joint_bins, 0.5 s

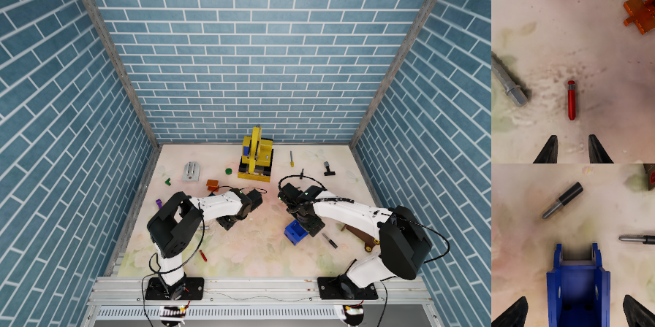R joints 41 88 56 -59 20 93, 228 -185 88, 22 -26 -94, -79 -61 -2, 92. L joints -47 105 64 -55 -29 -102, 258 148 51, 30 39 -87, 80 -60 1, 30. Camera -130 62 874, 64 -1 -77, 0 -100 1

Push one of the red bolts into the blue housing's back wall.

125 134 118 145 128 127 255 132 134 119 146 127 132 82
